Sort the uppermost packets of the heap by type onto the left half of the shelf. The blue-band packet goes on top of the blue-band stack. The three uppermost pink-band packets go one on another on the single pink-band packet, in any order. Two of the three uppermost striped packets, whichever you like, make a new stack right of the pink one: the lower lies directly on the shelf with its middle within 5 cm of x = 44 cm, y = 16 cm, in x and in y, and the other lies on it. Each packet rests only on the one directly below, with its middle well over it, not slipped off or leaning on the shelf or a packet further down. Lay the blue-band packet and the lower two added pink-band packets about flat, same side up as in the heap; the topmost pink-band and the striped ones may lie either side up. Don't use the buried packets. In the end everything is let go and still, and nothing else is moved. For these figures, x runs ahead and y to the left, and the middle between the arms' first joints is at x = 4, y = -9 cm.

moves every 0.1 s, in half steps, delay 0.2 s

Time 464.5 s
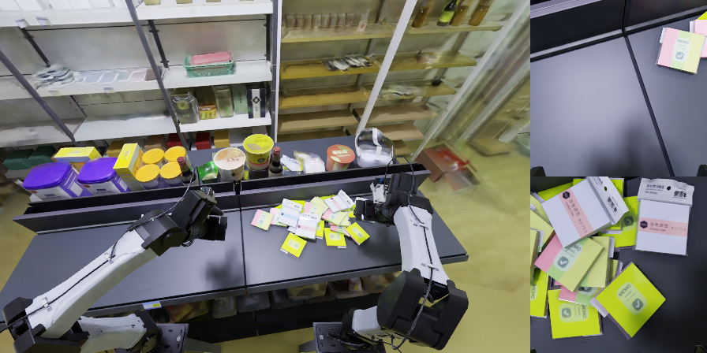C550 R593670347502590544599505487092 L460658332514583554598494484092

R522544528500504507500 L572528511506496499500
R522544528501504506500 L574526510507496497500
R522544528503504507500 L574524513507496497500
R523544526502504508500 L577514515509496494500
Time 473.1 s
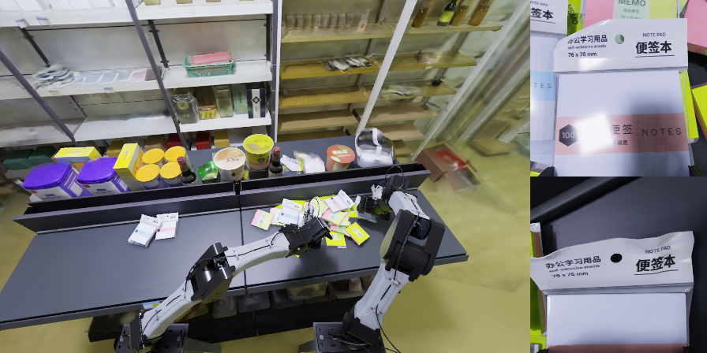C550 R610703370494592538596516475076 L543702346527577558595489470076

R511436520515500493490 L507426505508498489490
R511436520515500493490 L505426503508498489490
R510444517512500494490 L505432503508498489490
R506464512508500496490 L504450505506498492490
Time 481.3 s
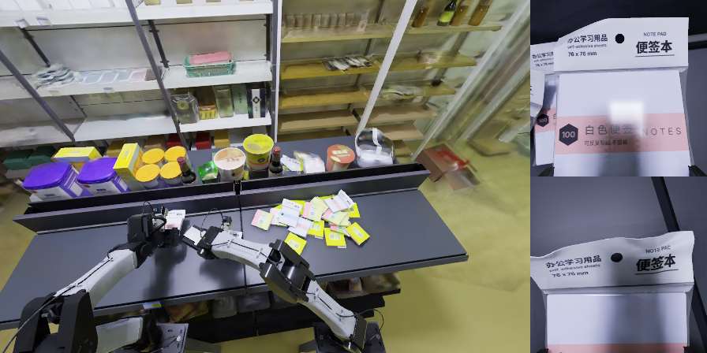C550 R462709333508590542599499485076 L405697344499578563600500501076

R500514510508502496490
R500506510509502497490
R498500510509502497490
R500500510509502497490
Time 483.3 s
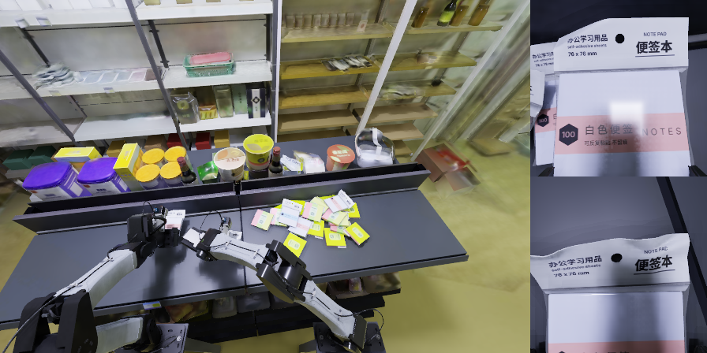C550 R461711335510588546599498483092 L405697344499578563600500501076

R488482504 L494514501
R483464503 L490526500
R486452500 L489544495
R493438495 L491558489490504498490
R499428494 L494562488488506499490
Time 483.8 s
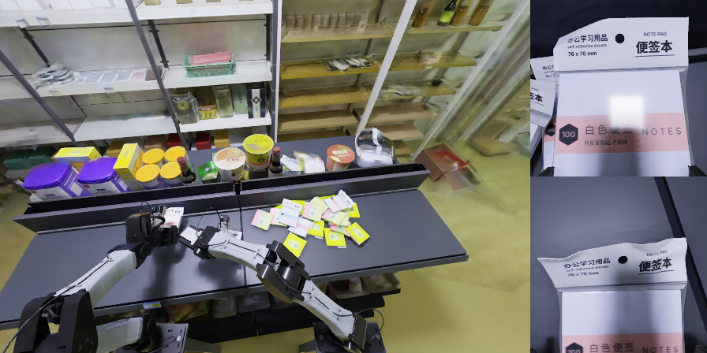C550 R460707335510589545599497483092 L403696346497575567600501503076

R510430502503490502500 L494554491490508498490
R519428511505480503500 L493550493491508499490
R533430516506464502500 L495546494492506497490
R541430521507452500500 L496544492492506497490
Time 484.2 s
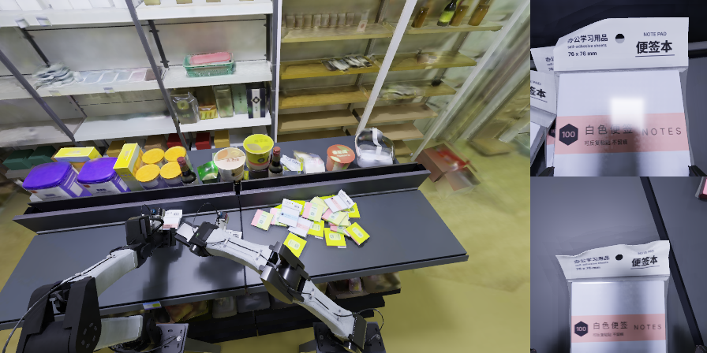C550 R460700334511589545599496485092 L400702347497575566600501504076

R555444529505446496500 L498542492491506496490
R566460531503444492500 L498538492492506497490
R574474530501442488500 L500534493492506497490
R575480528501438488500 L503532492492506497490
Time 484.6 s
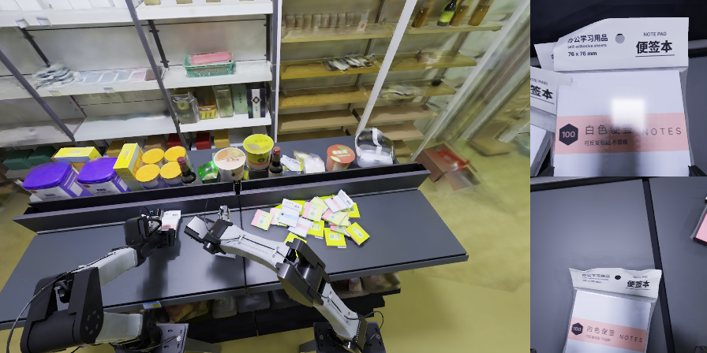C550 R465692338498586551600499505092 L398705347497576565600501504076

R574482527501436491500 L506530492492506497490
R572482526501436491500 L507524493494506498490
R567484522501434491500 L508522491494506498490
R560486519502432494500 L508522491494506498490
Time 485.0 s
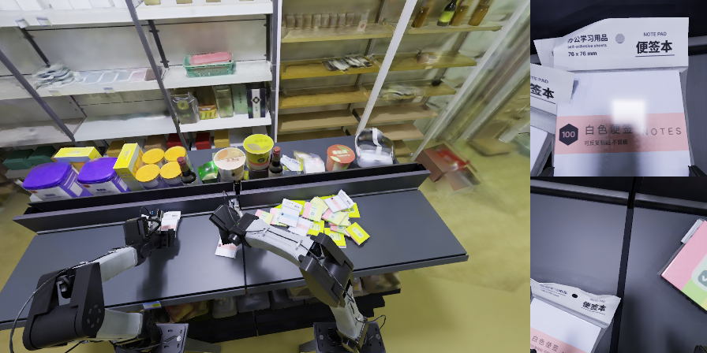C550 R477691345489585551595495529092 L397706348497576565600501503076

R561488518503432495500 L508522491492506497490
R562488519502432497500 L506520492494504498490
R562488519504432498500 L505512493
R555488516506434499500 L502508494
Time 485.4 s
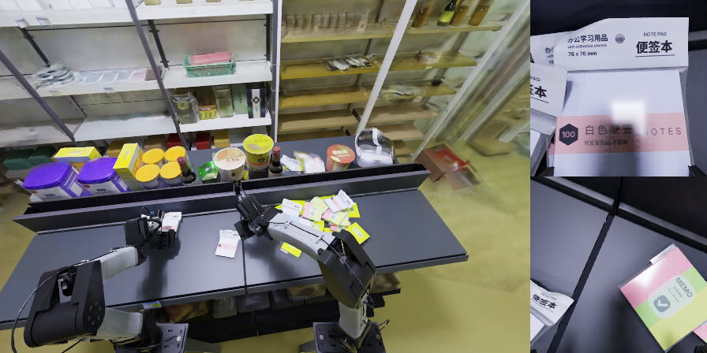C550 R489691351479585548584491553092 L397708347498577564600501502076

R530486502504446501500 L501504498
R519488496505446503500
R517488497504446505500
R521488498504452505500
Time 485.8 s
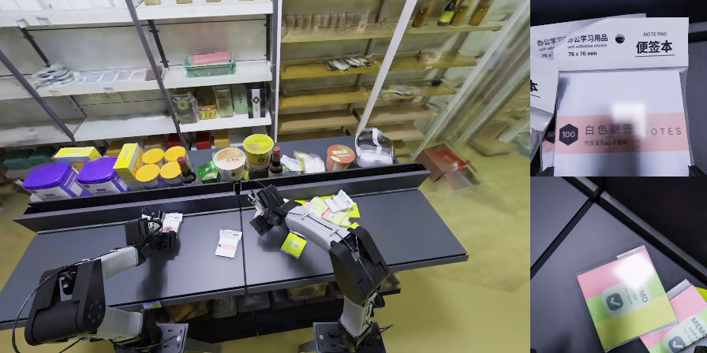C550 R499692356471586542569488571092 L398709347499578563600500501076

R518488498504458505500
R512490494504462505500
R508494491501468506500
R510496492501472506500
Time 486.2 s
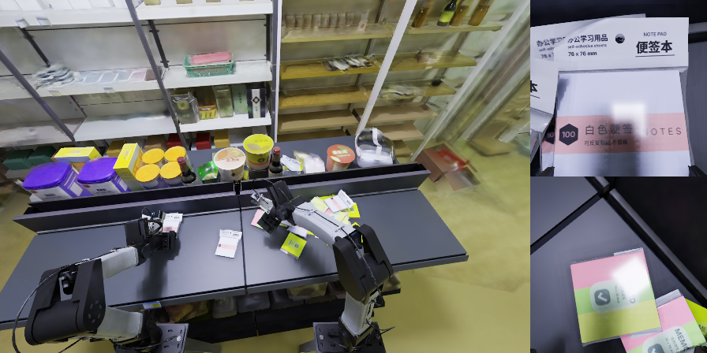C550 R503692359464585538555486583092 L398709347499577563600500501076

R508496491501476506500
R509500494498476506500
R510502492498476506500
R507502493498480506500
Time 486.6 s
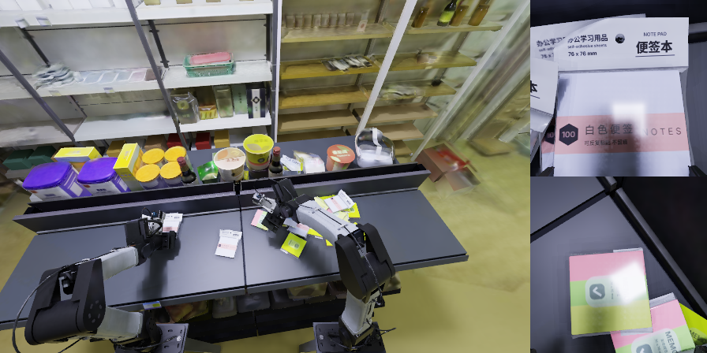C550 R505692360460585535546485588092 L398709347499577563600500501076

R500500493498486506500
R497500491497488505500
R497502491495492507500
R497500493495492507500
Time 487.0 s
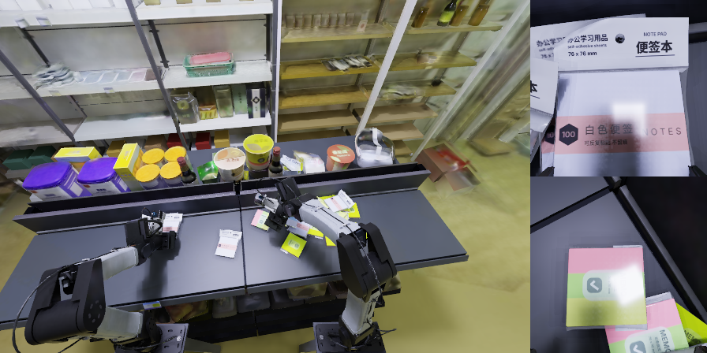C550 R506692360458585534541484590092 L398709347499577563600500501076

R496500495497492508500
R496500495498494506500
R498502496
R498502496
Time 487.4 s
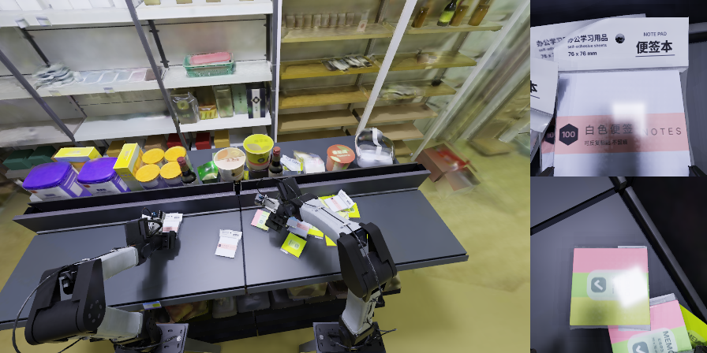C550 R506692359456584532539486591092 L398709347499577563600500501076

hold
R503504499
R503504499
R503504499
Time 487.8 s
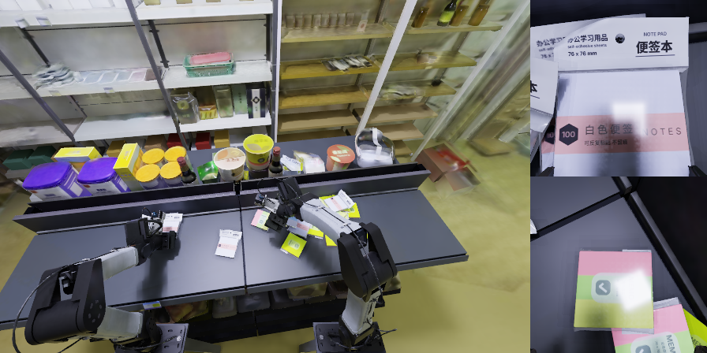C550 R506692359454584531538487592092 L398709347499577563600500501076

R501504498
R502504497
R502504497
hold
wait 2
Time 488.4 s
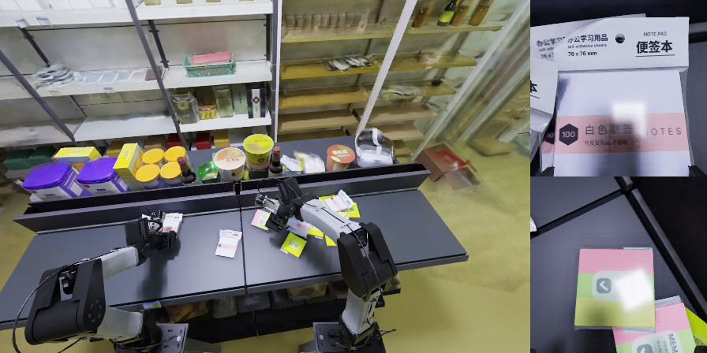C550 R506692359455584530538487592092 L398709347499577563600500501076

hold
L501500498500500500514
L501500498500500500511
L500500500500500500509
hold
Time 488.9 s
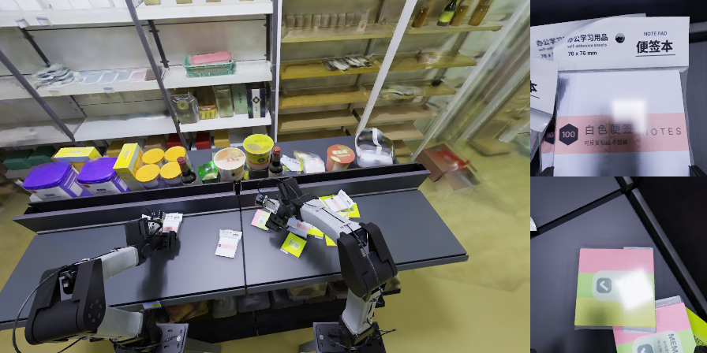C550 R506692359455584530538487592092 L398709347499578563600500501082

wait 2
L498486499
L498474499
L498452499
L497434501
L497408505512500501500
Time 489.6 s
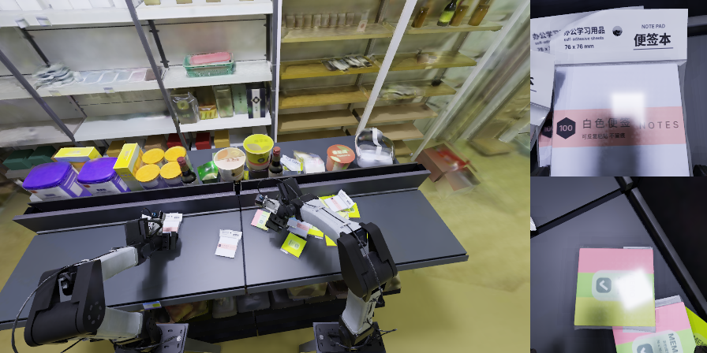C550 R506692359455584530538487592092 L398709345500580560600500500087

L496382517518500503500
L513378516521502505500
L532390513519504504500
L553418500515504503500
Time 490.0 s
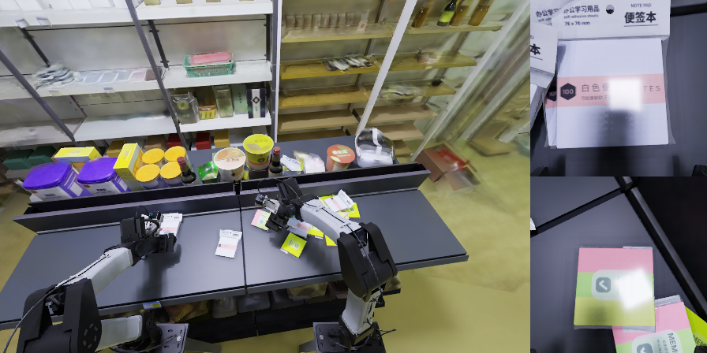C550 R506692359455584531538487592092 L399702340501583556600499500087

L564436498513504502500
L567446495513502502500
L568456489512498501500
L567464484509496501500
